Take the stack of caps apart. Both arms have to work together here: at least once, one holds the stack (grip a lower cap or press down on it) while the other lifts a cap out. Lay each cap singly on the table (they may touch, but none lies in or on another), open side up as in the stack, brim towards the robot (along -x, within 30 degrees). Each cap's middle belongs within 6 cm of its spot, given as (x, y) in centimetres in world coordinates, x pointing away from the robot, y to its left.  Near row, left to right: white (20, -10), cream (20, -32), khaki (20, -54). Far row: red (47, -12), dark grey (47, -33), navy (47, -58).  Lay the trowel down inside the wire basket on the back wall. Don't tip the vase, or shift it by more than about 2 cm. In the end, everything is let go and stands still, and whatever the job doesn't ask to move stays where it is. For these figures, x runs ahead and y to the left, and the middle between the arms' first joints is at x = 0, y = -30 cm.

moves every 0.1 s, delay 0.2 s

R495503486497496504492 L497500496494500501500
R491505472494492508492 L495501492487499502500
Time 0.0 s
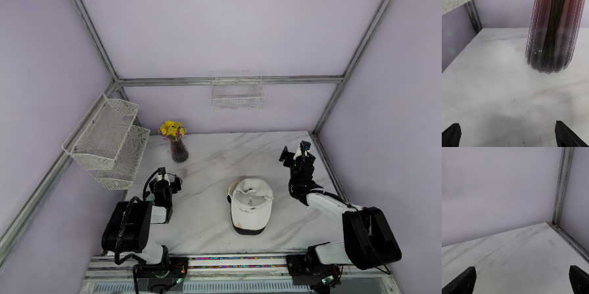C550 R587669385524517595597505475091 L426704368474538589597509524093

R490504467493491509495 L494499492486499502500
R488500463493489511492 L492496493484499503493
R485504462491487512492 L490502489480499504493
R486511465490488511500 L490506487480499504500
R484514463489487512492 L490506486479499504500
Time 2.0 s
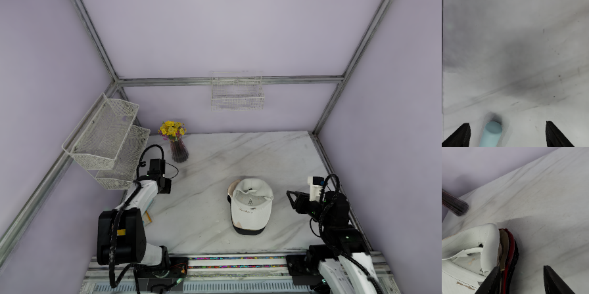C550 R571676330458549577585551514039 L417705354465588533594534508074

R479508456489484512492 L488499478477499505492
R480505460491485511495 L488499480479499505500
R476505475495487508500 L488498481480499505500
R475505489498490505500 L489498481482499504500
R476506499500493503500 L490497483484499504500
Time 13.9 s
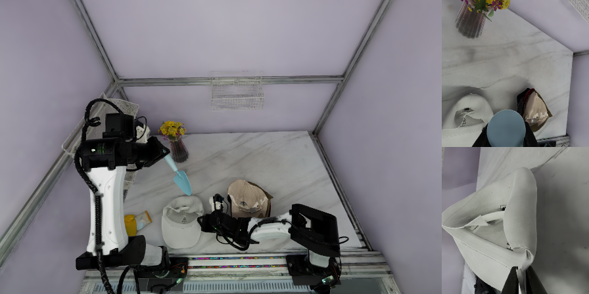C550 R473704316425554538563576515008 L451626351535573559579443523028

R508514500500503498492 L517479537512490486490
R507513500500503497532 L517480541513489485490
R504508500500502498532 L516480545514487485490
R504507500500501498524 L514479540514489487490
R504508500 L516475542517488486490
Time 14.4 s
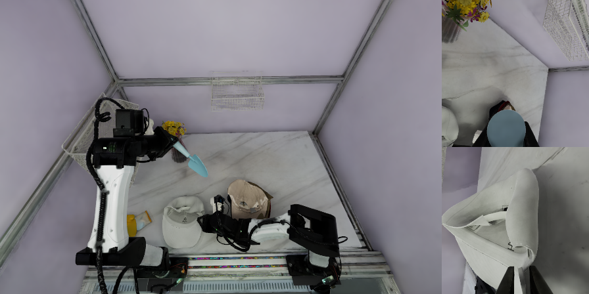C550 R473705316425553540562577514039 L458623361539562568564429528028

R504508500499500497500 L516474545518487485490
R502505500 L516476542517488487490
R502503500 L517473544518487486490
R502502500 L517472548519486485490
R502502500 L515478546517487486490
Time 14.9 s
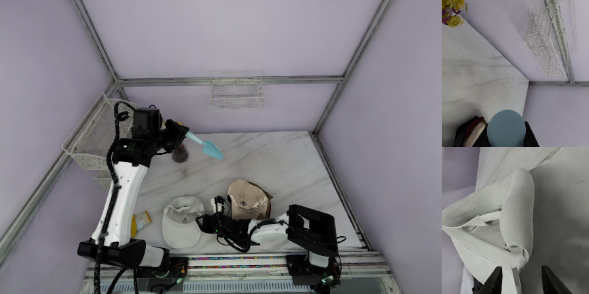C550 R474706316426554540563576514039 L467620372540548578549417526028

R502502500 L516481549516487485490
L516480551517486484490
L515479546517488485490
L516479546517487484490
R499498499 L516477546518486483490
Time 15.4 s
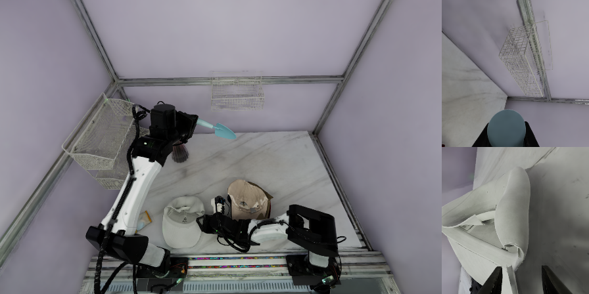C550 R475707315427556540565575513039 L476618387536532587532408521028

R499498499 L515477542517487485490
R499498500 L516477542517487484490
R499498500 L513475540517487484490
R499498500 L512471537518487484490
R499498499 L505469526516490487490
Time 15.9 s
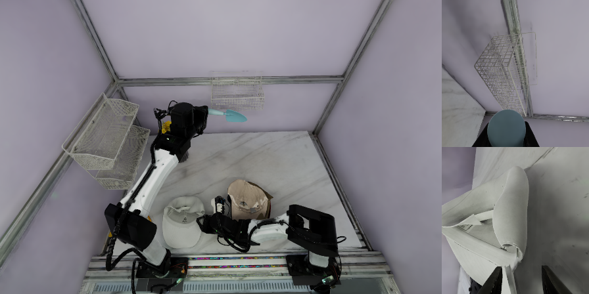C550 R475708315427556540565575513039 L484618401529518594516402514028

R499498500 L503469522516491489490
R499498500 L501469519515492490490
R499498500 L504472519514492490490
R499498500 L505478517512494491490
R499498500 L504482515510494492490
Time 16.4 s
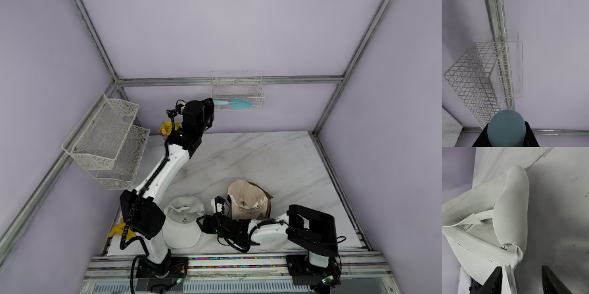C550 R475708315427556539565575513039 L488614409522506597504400505028

R499498501 L502483514510495493490
R499498500 L501482513510495494490
R499498500 L502483512509495494490
R499498500 L502483512509495494490
R499498501 L502484509508496495490
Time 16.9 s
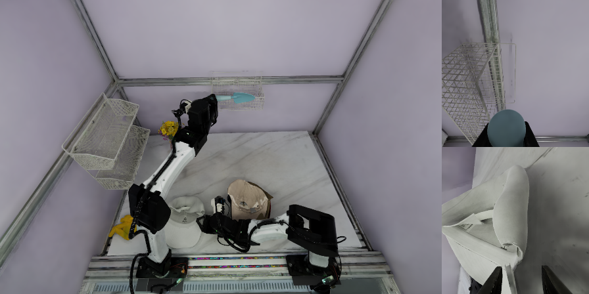C550 R475708315427556539565575513039 L490613413518501598499400501028

R499498501 L500487507508497496490
L498488505507498497490
R499498500 L498488505507498497490
R499498500 L498490505506498498490
R499498500 L498490505506498498490
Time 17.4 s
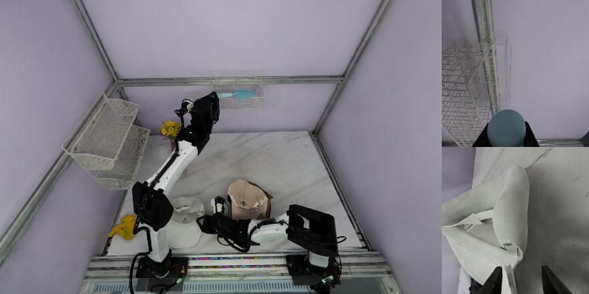C550 R475708315427556539565575513039 L491612414516498599496400498028

R499498501 L499492504505499498490
L499492503504499499490
L498493501503499499490
L498494500
L498497500
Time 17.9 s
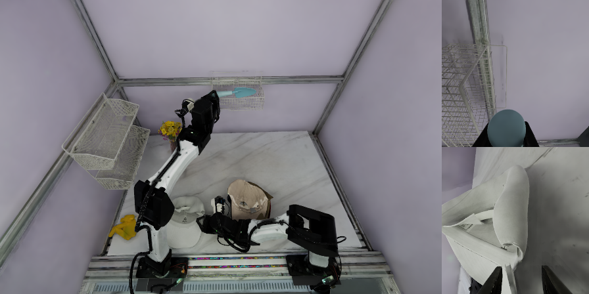C550 R475708315427556539565575513039 L491610415514493599494400494028

hold
hold
hold
L501502500
hold
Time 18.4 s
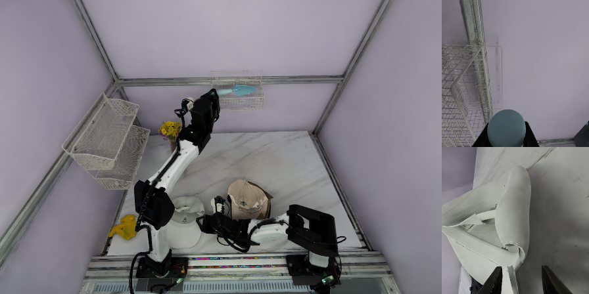C550 R474707315427556539564575514039 L491609415514492599494400493028

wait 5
R509489495 L504504512
R518478490 L509507524499499501490
R527469486 L514510535
R525478487 L512516528497499502490
R529488485498502493500 L511518527496498503490
R534496484496504487500 L510515527496498504490
R537498483495505485500 L509508527498497504490
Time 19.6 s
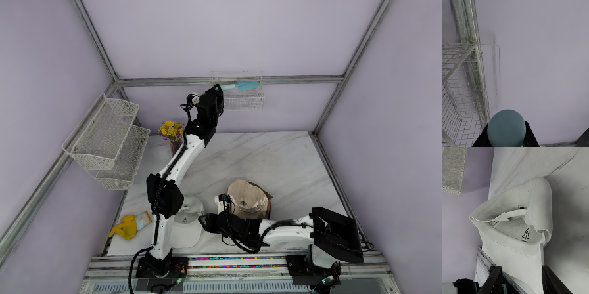C550 R480692312424552539561578515039 L496610427513491599494400492027

R540493483494507482500 L506512518498498510490
R541492484493508478500 L503519509496498516490
R536496487493508479500 L501519504495498517490
R541497488493509478500 L501513502497498518490
R549500488493509476500 L501511502498498520490
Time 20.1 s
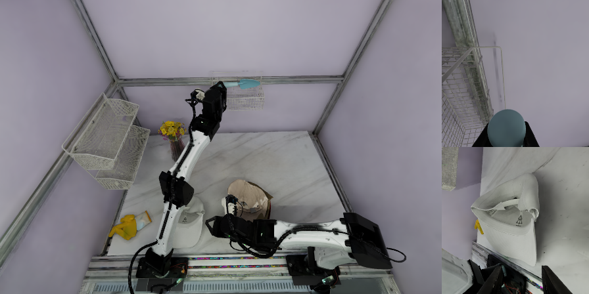C550 R489683305434565538572569508039 L498611432512492599506401491027

R545503490494508478500 L500509502499499517490
R549499494496508481495 L500510503499499518490
R553499498497508483495 L501511503499499519490
R549501499498508485500 L502511503499499518490
R549499503500507489500 L502510502499499518490
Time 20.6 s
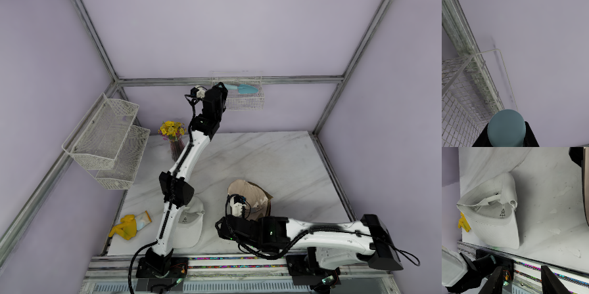C550 R503679301449578537584555499035 L498612432512494599527404491027

R550499507501507492500 L502509502499499518490
R551501509502506493500 L501509503499499518490
R555506512503506494500 L501509503499499518490
R555511515504505494500 L501511503499499518490
R555513516505504494500 L501512503498499518490
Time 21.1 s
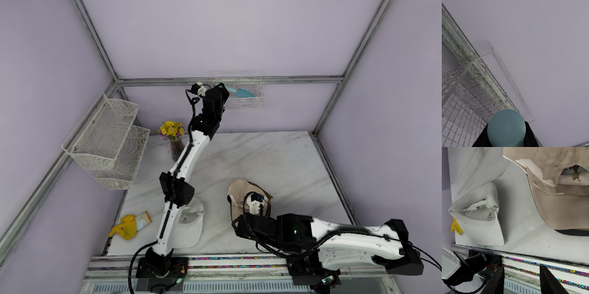C550 R516673302451578540583555495035 L498612432512495599544411490027

R541512512504503494500 L501512503498499514490
R539511511503502495500 L501511503498499509490
R540512511503501496500 L501511503498500505490
R547514513503501496500 L501510503498500503490
R537512507502499496500 L501510503498500502490
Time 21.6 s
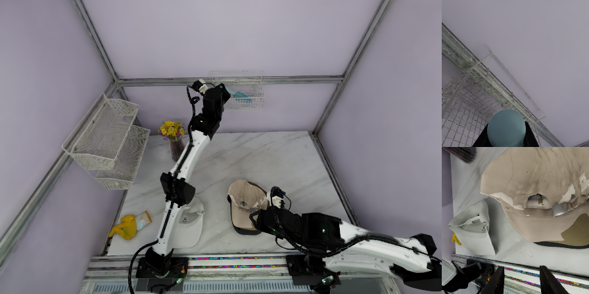C550 R533672309452574547582557493035 L498612432512496599556418490027

R534512506501498496500 L501507502
R535513506501497496500 L501506501
R542515509500498497500 L501503500
R532514503500496497500
R528513501500494498500 L498499499500500500514
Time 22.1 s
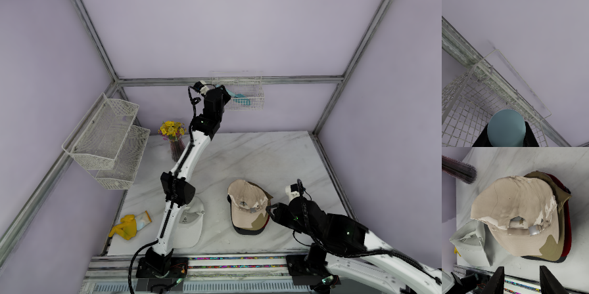C550 R552670316453567557578562490035 L498615433512497599557419491027

R526515501499492498500 L497499499501500500512
R534515505499494499500 L497498499502500499510
R520513499498491500500 L497502500
R495522502498486501500 L493501500499500500500
R477532508497484501500 L490501499497500501500
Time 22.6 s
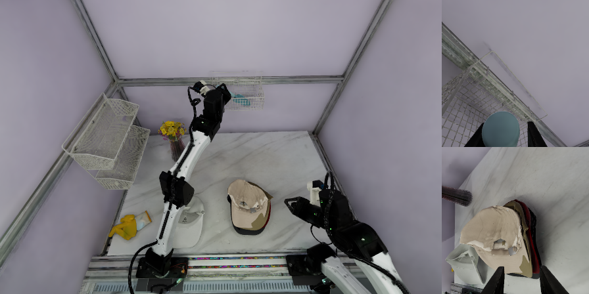C550 R568671322459565564577562485035 L498614432512494599556418488038

R479533514497489501500 L488501499496499501500
R487521514499495501500 L481501496494499502500
R493507511502498502500 L474501493493499502500
R495501506503498502500 L475501486493500502500
R496504503 L481498482496500501500
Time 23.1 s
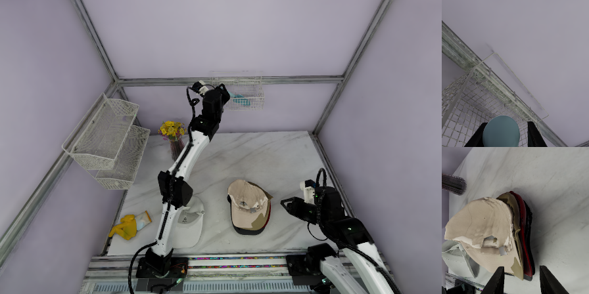C550 R563679324451567556578562493035 L496614432512498599558419491038

R497506501 L490495480
R497507501 L496491482
R498506500 L498488485502501498500
R498503500 L498486486503501498500
R499502500 L498485486503501498500
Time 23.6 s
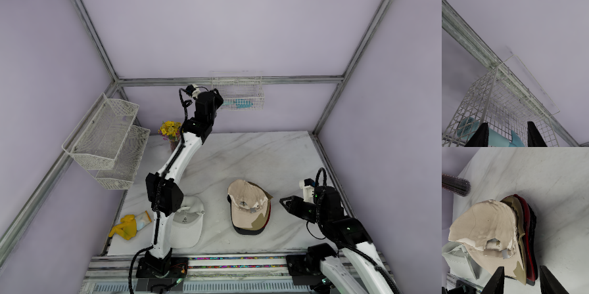C550 R562679324450565557577563495035 L490617426510504599560420497038

L497484485503501498500
R500502500 L498483485504501497500
L499482487504501497500
L500479490505501497500
L500477491505501497500
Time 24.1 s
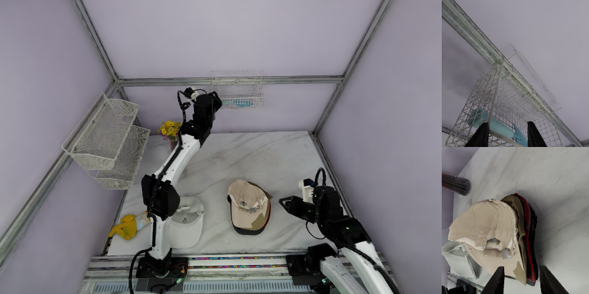C550 R561679325449566556577564495035 L488619423510507599561420499038

L500477491505501497500
L500477491505500497500
L500477491505500497500
L501478492505501497500
L501483494504501497500
L500491498503500498500
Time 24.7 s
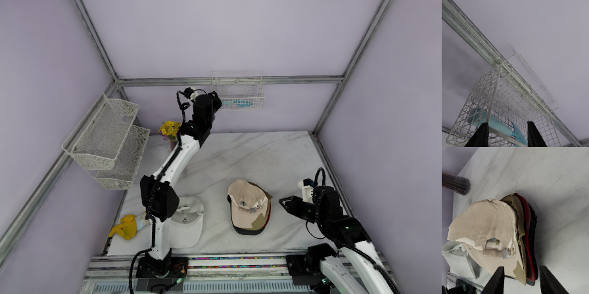C550 R561680325449566556577563495035 L489616422511504599560420497038

L500498501
L501502502
L501504502
L501504502
L501504502
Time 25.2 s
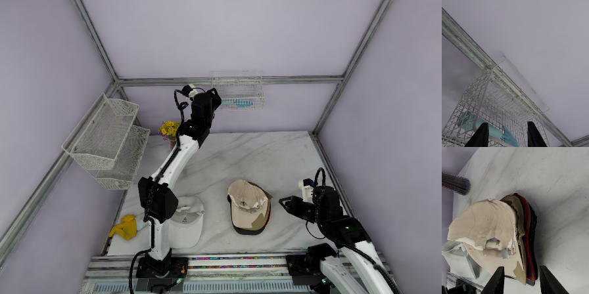C550 R561680325449566556577563495035 L489612421511500599558419494038

L501504502
L501504502
L501504502
L501504502
L501504502
L502512489495504503500
L504521477491508505500
L504524470489509506500
L506518461489511507500
L506513457490513507500
L506514459490513508500
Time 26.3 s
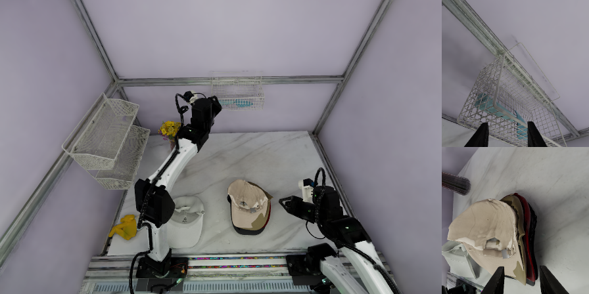C550 R561680325449566556577563495035 L489621415516511598561421499038

L506520460488513509500
L507527460487514510500
L507530462486513510500
L507532459486514511505
L506530457486514511505
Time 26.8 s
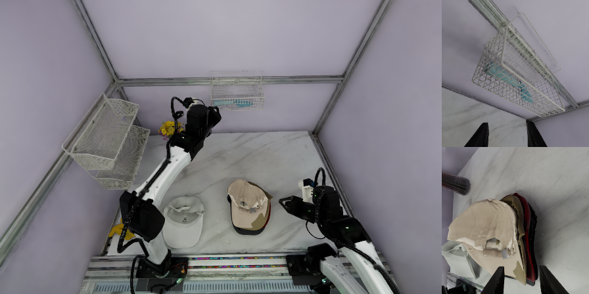C550 R561680325449566556577563495035 L492626401528525593566425500038

L505529459487513510500
L505529457487514510500
L505530456486514511500
L504530458486513510500
L504531456486514510500
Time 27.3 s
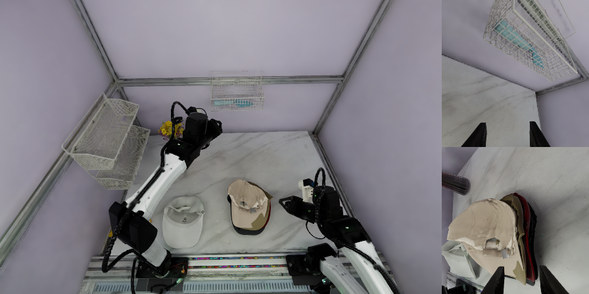C550 R561680325449566556577563495035 L494635386538542582573432501042

L503533454486514510500
L502532457486513510500
L503531456486514510500
L502531454486514510500
L501531456486513510500
